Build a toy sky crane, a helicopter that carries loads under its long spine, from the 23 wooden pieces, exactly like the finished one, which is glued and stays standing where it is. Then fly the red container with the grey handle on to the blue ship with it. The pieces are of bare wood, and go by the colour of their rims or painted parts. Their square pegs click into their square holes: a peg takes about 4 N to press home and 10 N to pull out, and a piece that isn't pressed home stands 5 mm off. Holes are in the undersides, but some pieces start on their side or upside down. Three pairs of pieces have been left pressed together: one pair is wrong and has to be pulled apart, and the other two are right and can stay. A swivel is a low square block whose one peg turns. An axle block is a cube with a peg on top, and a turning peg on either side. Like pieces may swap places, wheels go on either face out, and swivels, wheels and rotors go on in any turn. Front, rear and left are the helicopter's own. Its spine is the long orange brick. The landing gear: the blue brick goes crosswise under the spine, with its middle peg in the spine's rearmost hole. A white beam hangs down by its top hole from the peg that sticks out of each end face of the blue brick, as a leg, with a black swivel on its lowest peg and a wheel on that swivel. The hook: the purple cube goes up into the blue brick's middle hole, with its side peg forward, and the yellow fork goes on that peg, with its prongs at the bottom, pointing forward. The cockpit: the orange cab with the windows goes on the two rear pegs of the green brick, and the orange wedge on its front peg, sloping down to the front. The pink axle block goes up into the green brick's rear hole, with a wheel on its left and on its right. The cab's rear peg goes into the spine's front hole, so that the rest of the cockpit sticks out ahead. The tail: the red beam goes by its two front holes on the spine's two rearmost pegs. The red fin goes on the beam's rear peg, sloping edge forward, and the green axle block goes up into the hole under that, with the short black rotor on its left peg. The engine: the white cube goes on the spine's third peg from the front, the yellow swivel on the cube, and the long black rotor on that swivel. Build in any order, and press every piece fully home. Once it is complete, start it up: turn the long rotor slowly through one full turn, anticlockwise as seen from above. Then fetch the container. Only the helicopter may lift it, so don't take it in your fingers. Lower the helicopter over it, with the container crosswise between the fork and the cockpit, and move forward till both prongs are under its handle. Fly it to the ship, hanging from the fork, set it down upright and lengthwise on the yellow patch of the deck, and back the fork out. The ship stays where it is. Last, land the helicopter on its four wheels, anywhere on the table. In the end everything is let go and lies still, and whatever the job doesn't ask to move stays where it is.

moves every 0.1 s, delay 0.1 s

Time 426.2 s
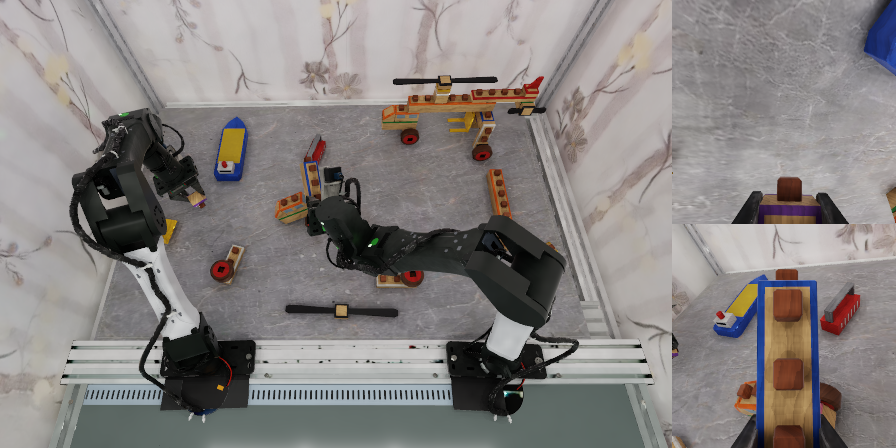C563 R482686360456538581589531534031 L411708377528596496584477549030

R486455480506507530490 L550471483500493485490
R487459480505506530490 L549471482499493485490
R488467479504506529490 L548471483499494485490
R488475479503506529490 L549472479498494484490
R489483479502506528490 L548473477497494484490
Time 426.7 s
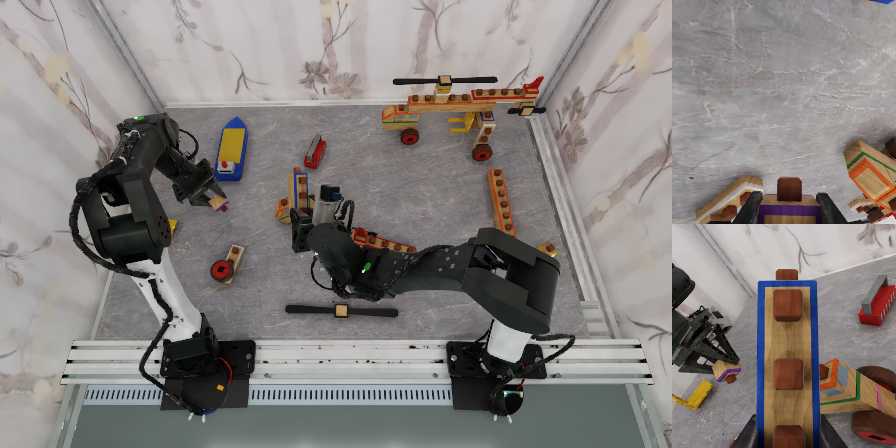C563 R475682350450526583581549533031 L426703370541591495578467554030

R491490479501505527490 L548472475496494484490
R494491478500505527490 L547471475496494484490
R495487478500504527490 L546472474495494484490
R497485478499504528490 L545472472494494484490
R499485478499504527490 L543472471493493484490
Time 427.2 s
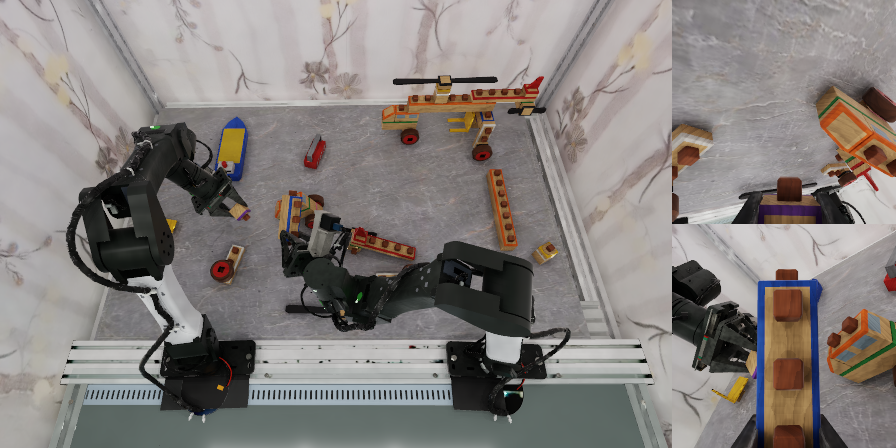C563 R470687337446516582567567531031 L442698360556582491569459560031

R501486480498504526490 L541472471493494484490
R503485488499504521490 L531476479495495487490
R504484493499504519490 L527477482495495488490
R505483495499504517490 L524479483495496489490
R504486494499503515490 L524480481495496490490
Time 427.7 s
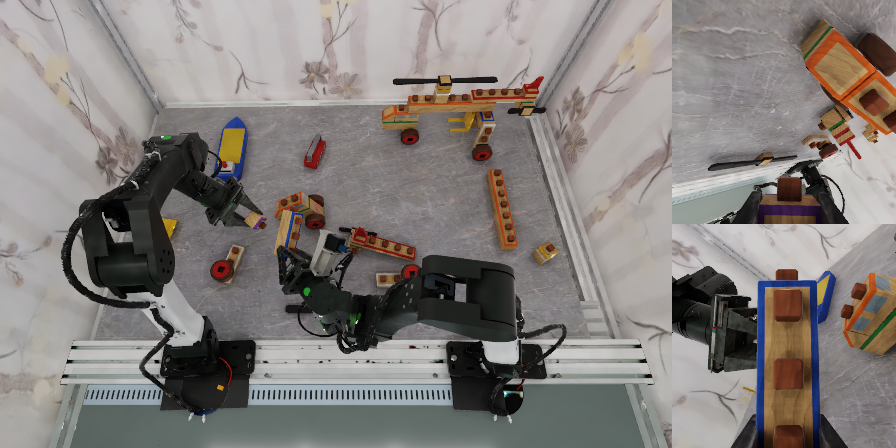C563 R469687331444509583554579528031 L452694352566574488561457566031

R503489493500502512490 L522479483496497491490
R503489496500503510490 L518481486497497492490
R504489499500503509490 L516482490498497493490
R504488501500503508490 L515483490498498494490
R503488502501502507490 L516483491499498495490
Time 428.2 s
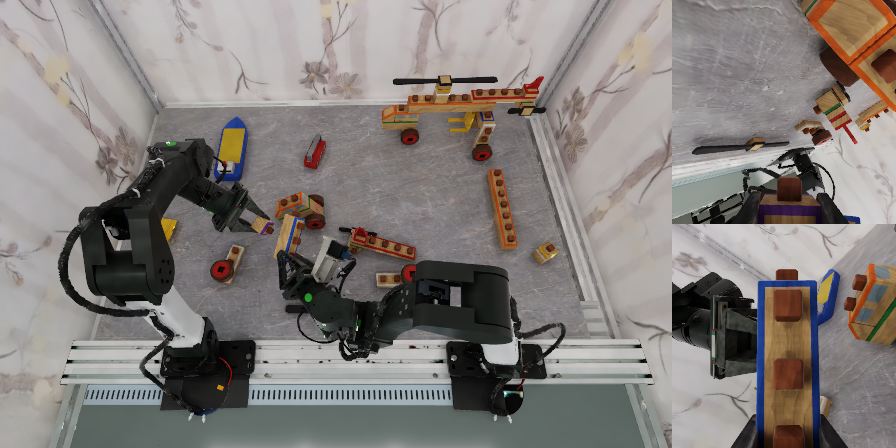C563 R469687328444506583549583527031 L456692348569571486558457569031

R503489502501502506490 L516483491500499495490
R503490502501502505490 L516483491500498495490
R502492501501502504490 L514484493500498495490
R502494501 L511486495500498495490
R501496500 L509487496500499496490
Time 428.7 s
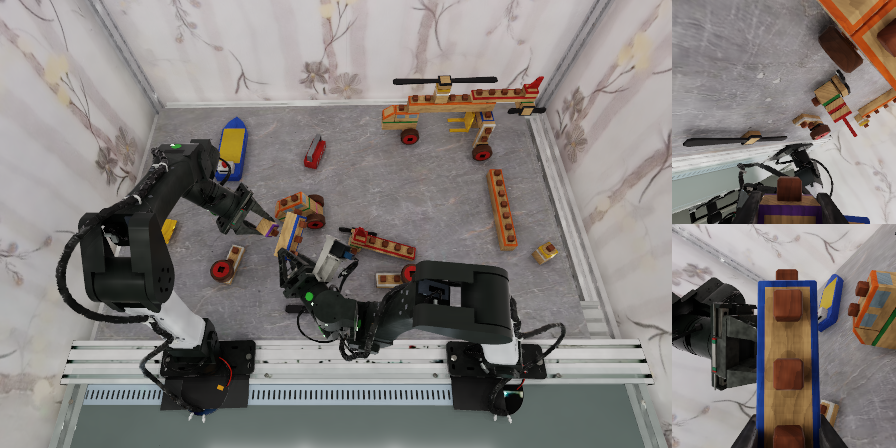C563 R470685329445503584546585527031 L459690346570570486557456570031

L508488496500499496490
L508488496500499496490
L507488496500499496490
L506489497500499496490
L504492497
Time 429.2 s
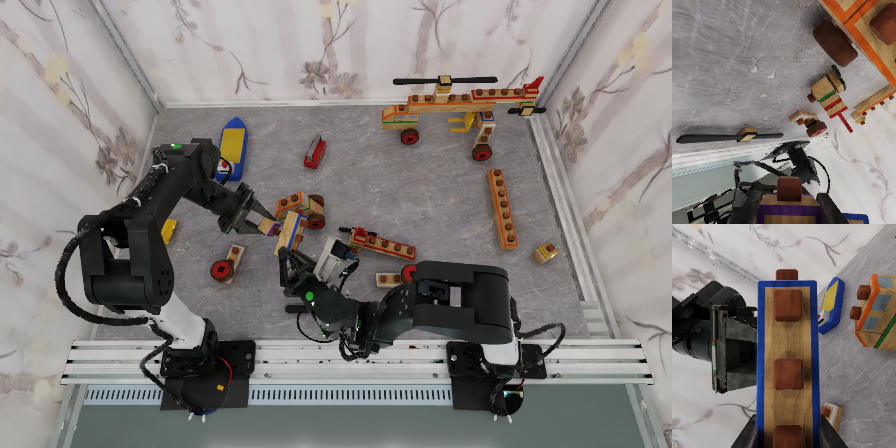C563 R470685329446502584545585527031 L460688346572568487556454570031

L502496497
L501499497
L500500498
hold
hold
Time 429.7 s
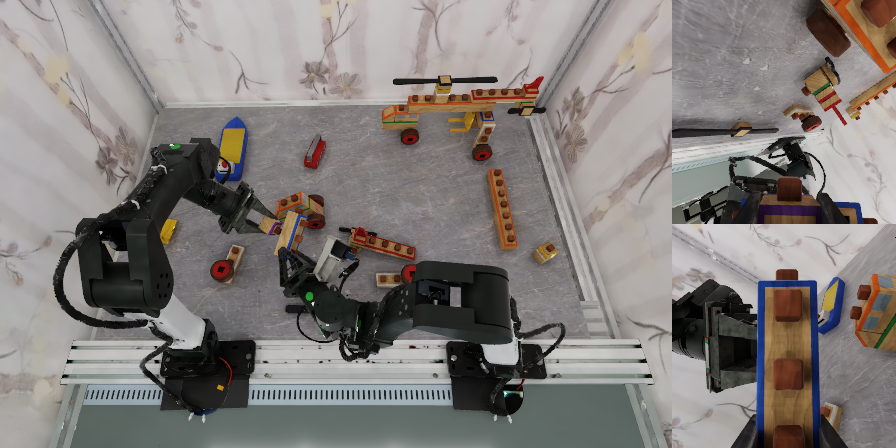C563 R470685329446502584545585527031 L461687345573567487554454570031

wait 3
L502500499
L505498498
L506498498
L506497498502500501490
L505497499
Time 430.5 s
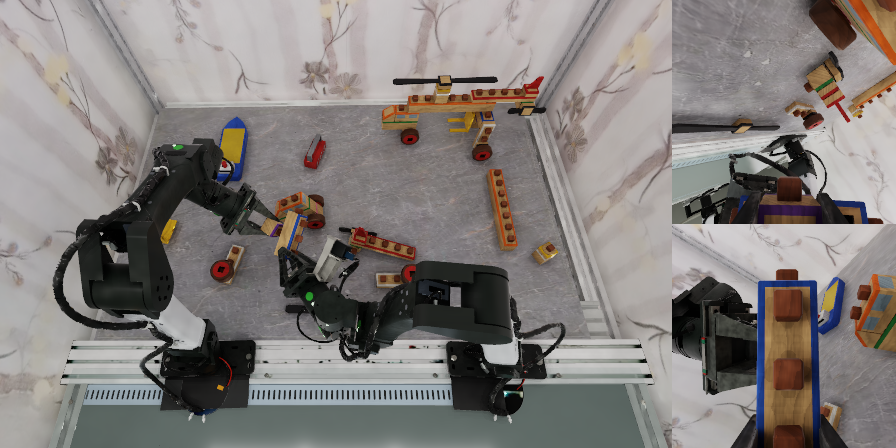C563 R470685329446502584545585527031 L463687343573567486555455570031

L506498500
L504499503
L502501504
L501501503
L501501503
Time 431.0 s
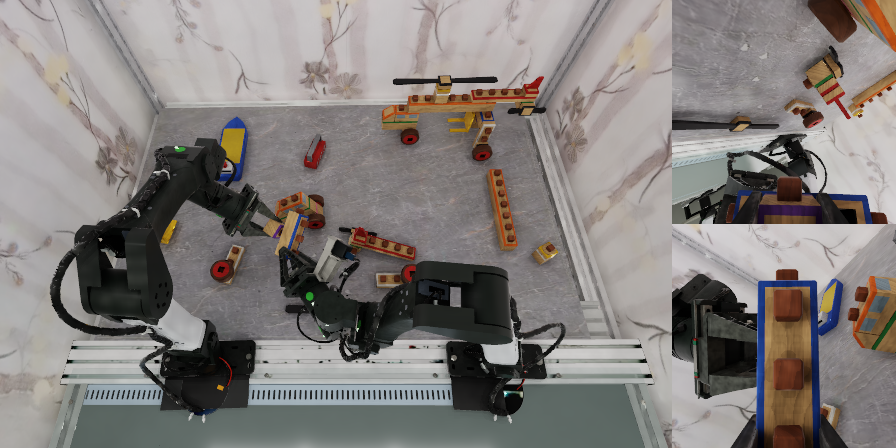C563 R470685329447502584546585527031 L464686343573567486555455570031

L501500503
L501500503
L501500503
L500500502
hold
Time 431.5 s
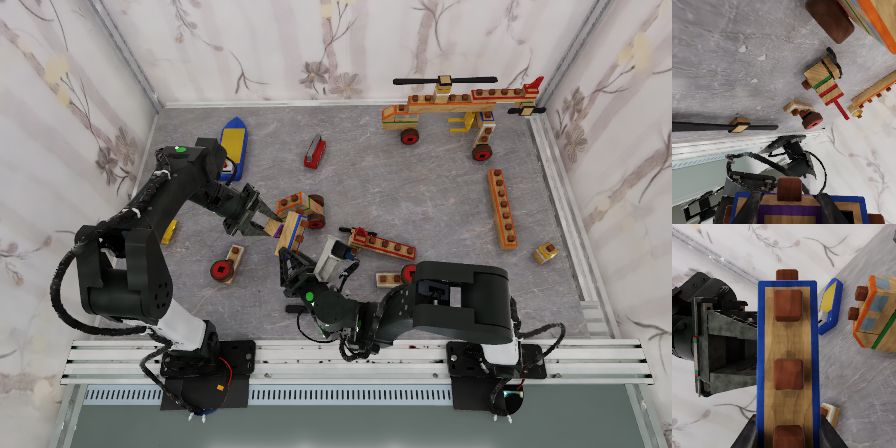C563 R470685329446503584546585527031 L464686343573568487555454570031

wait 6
L500501499499500499490
L500499499
L501498499
L501496499
L502495499
L503494499
L503493499
L504493499
L505493498
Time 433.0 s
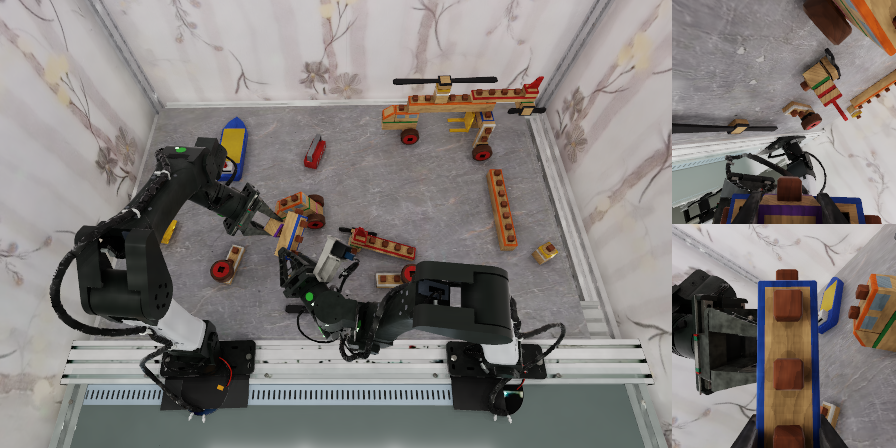C563 R470685329446503584546585527031 L464686343573568488555454570031

L505493498
L504493498
L504493498
L504494498
L504494498
L503494498
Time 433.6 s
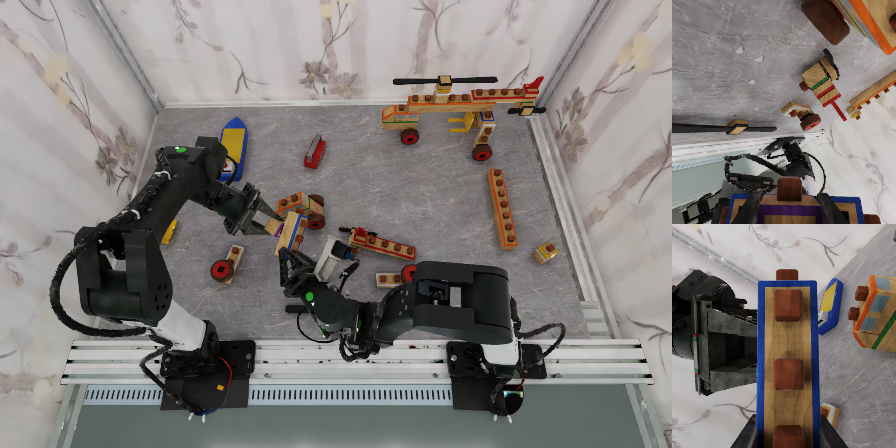C563 R470685329446502584546585527031 L465686344572568488555454570031

L503495497
R498501499 L502496497
R498502499 L502497497
R498503499 L502498497
R498503500 L502498497
R498503500 L502498497
R498503499 L502498497
R498503499 L501498498
R498503499 L501498498
R498503500 L501498498
R498503500 L501499498
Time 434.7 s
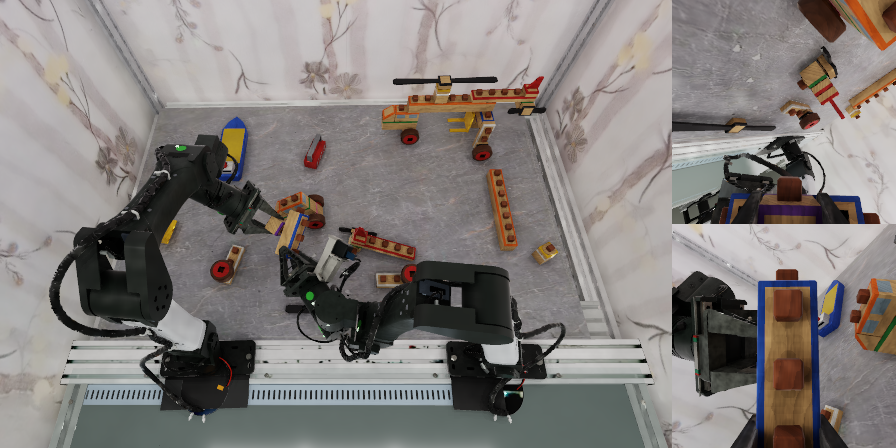C563 R470684329447502585545585527031 L465684344572568488555454570031

R498502500 L501500498
R498502500 L501500498
R499502500
R499502500
R498502499
R498502499
R498502499
R499502500
R499502500
R499502500
R499502499 L502501498498499497490
R499503499 L503502497496498494490
R499503499 L503503496493497490490
R499503499 L504504495491495486490
R499503499 L505505496489495483490
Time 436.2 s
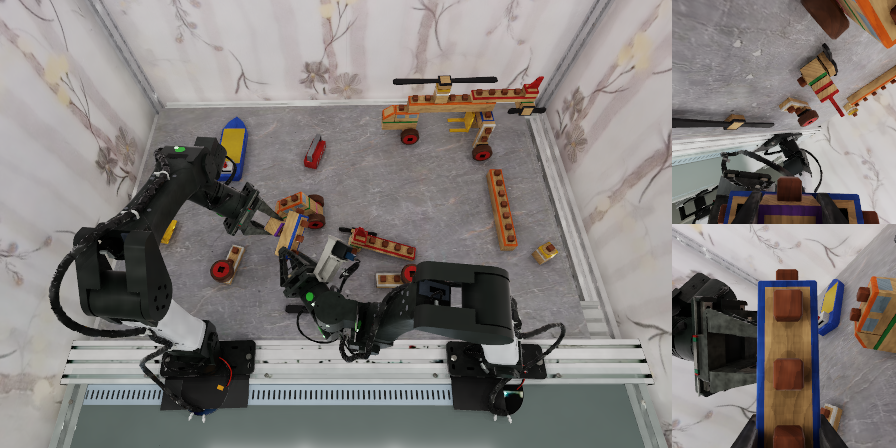C563 R470684328446502584545585527031 L465685343575564488551454573031

R499503499 L506506497488494481490
R500503500 L508506497487494480490
R499502500 L508506496487494479490
R496505499500498498490 L511501494489497483490
R492507499500496497490 L513497493492499487490
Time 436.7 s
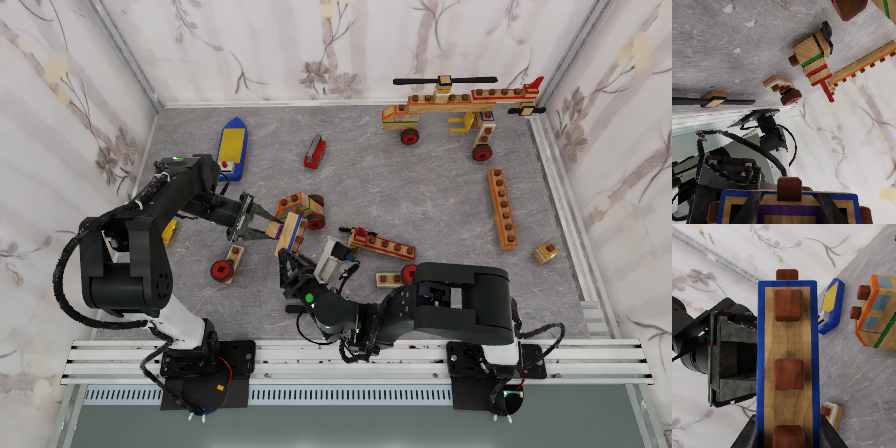C563 R470684328446502584545585527031 L466686341587547486537456582031

R490508498500495497490 L512495493494500491490
R489509498499494497490 L512495492494501492490
R489510498499494497490 L511495493496504494490
R489510498499494496490 L510496494498506496490
R489511498499494496490 L509496494498503498490
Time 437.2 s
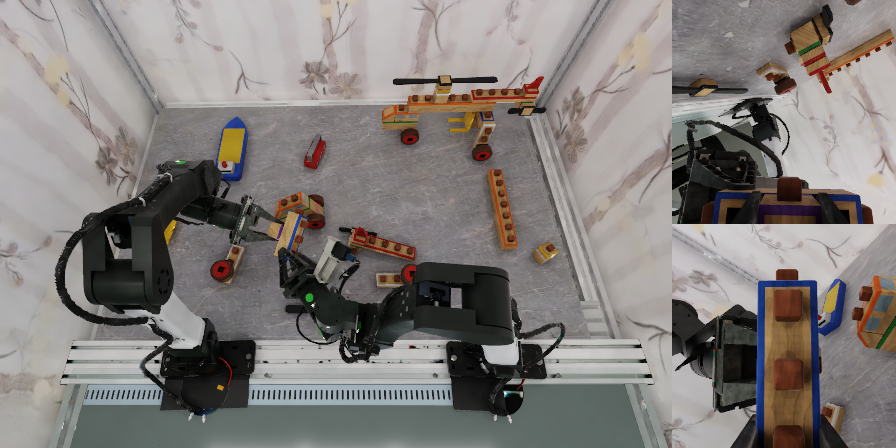C563 R470684328446501584545585527031 L467686340590542486534456583031

R490512498499495496490 L508497494497498501490
R489512497499495496490 L508498493495495498490
R489512497499494496490 L508498493493494495490
R490512497499495496490 L509498494492499491490
R490512498498495496490 L510498494491504488490
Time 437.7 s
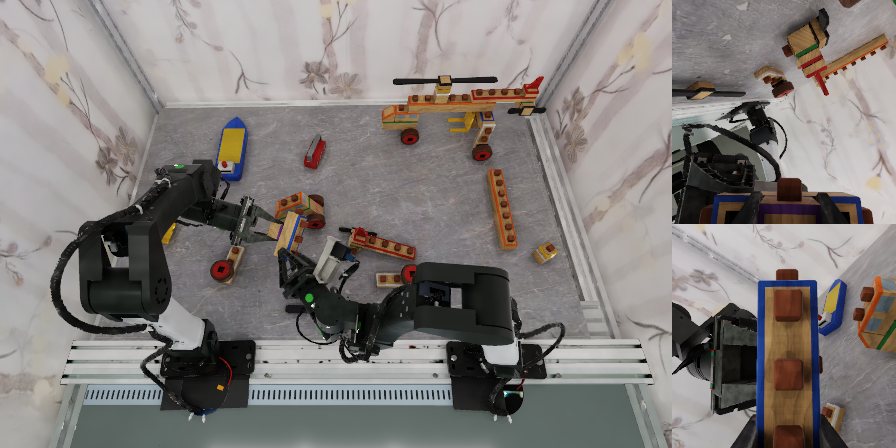C563 R470684328446501584545585528031 L467686340590543489532455584031

R490511498498495497490 L510496494493507490490
R490508498499495498490 L509494495495509492490
R489506497499494500490 L508491494498505498490
R489507496499494500490 L507491493499501502490
R489508495498493499490 L506494491496496502490
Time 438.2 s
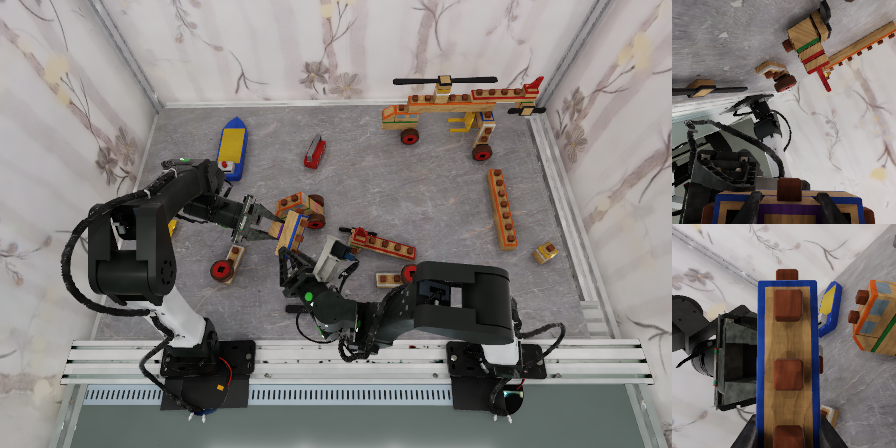C563 R470684329447502585547584527031 L468686341590540484535454582031

R489510495498493499490 L506495490494493501490
R489512495498493498490 L507498491493497498490
R490512496498494498490 L508498493492502494490
R493510498498495498490 L506500496494503495490
R495508499498496499490 L503502498494502496490
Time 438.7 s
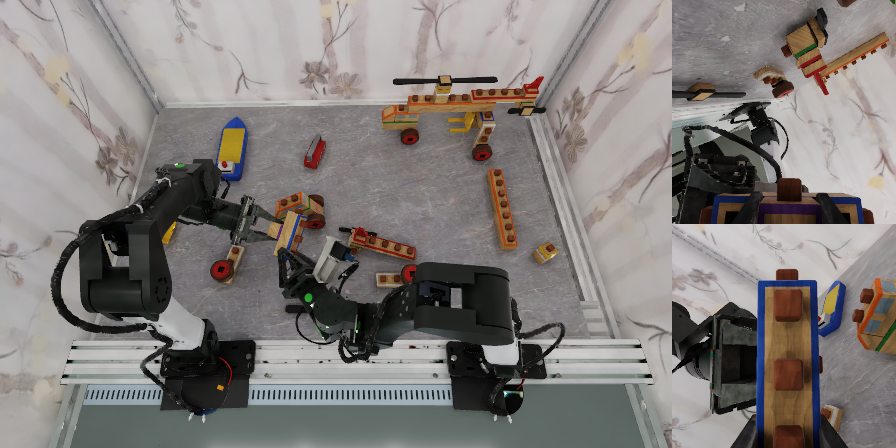C563 R470684328447502585547584528031 L467686340590543488533455583030

R497506499498497500490 L501502499496501497490
R499504499499498501490 L500503500497501498490
R500503499 L499504501497501499490
R502501500499500502490 L497505502498500500490
R505500501499501503490 L495507504
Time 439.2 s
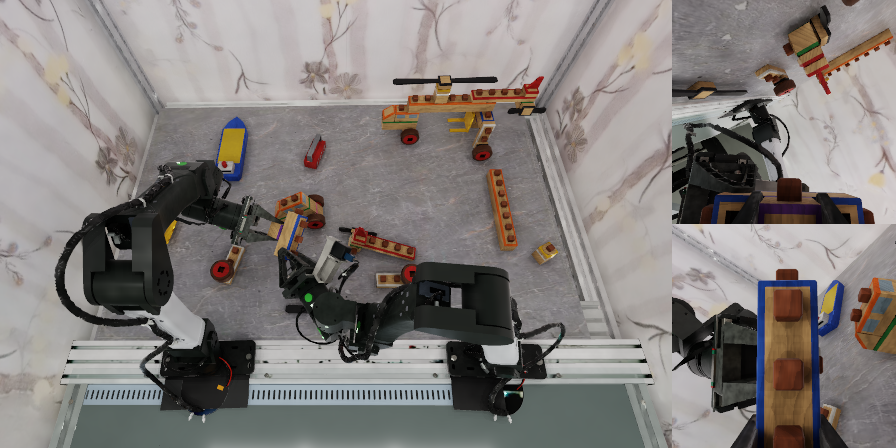C563 R470684328447502585547584528031 L467686341590542486533455583031

R505500501499501503490 L495508504499500501490
R505500501499501503490 L495507504
R505500501499501503490 L495507504
R505500501499501503490 L495508504
R505500501 L495508504
